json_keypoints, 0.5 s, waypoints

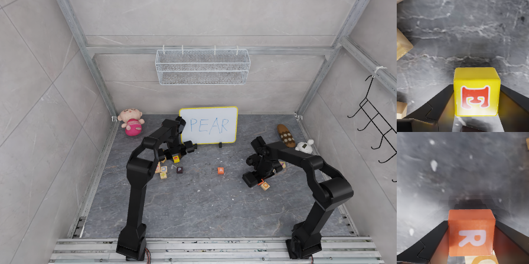R 283 -219 22, -3 -1 -100, 46 -89 0, 25. L 402 183 23, -3 0 -100, 34 -94 -2, 25. Camera -125 79 864, 64 -1 -76, -1 -100 1
{"right": {"points": [286.5, -217.8, 142.3, 272.8, -199.4, 22.4, 293.7, -239.4, 22.3]}, "left": {"points": [406.3, 182.0, 142.4, 409.7, 161.5, 22.2, 394.7, 203.6, 22.9]}}

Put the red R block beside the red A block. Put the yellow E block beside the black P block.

{"right": {"points": [293.6, -208.7, 165.9, 284.0, -202.7, 46.0, 295.3, -219.2, 46.0]}, "left": {"points": [400.8, 167.9, 165.0, 401.4, 159.4, 44.9, 392.1, 177.1, 45.3]}}
